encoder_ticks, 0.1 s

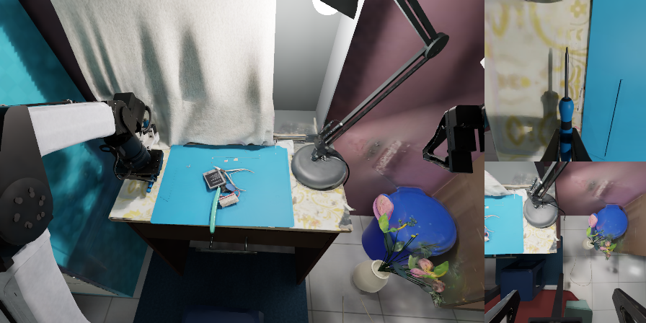R joints -12 76 97 -84 -6 -11, 273 -270 321, 47 1 -88, 0 -100 -1, 95. L joints 6 118 81 -46 0 4, 401 272 25, 11 1 -99, 4 -100 -1, 13. Camera 62 -7 570, 59 7 -80, 7 -100 -3
1908,2913,3156,1091,1978,1924,95,2117,3391,2966,1521,2049,2089,13

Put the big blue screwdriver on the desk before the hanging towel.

1908,2913,3156,1091,1978,1924,95,2119,3399,2957,1565,2057,2097,0
